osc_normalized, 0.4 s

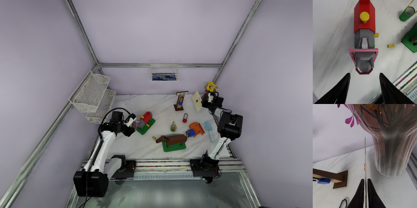R 523 -411 132, 85 19 -49, 0 -93 -37, 5. L 230 246 164, 39 -31 -86, -63 -78 0, 64. Camera -125 63 892, 63 -2 -77, -1 -100 1

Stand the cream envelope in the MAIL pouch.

[-0.366, 0.039, 0.078, -0.124, -0.007, 0.081, 1.00, 0.000, 0.000, 0.000, 0.000, 0.000, 0.000, -0.36]
